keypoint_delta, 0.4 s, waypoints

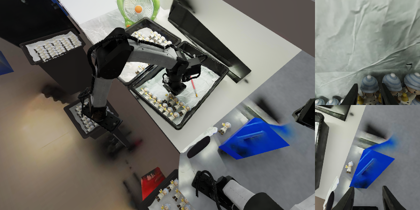R 424 401 154, 24 89 40, 85 1 -53, 42. L 80 671 393, 0 100 0, 68 0 -73, 35. Camera 715, 0 90 43, 100 0 0

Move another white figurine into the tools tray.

R500500500504500498496500503 L498509499499501497493500504
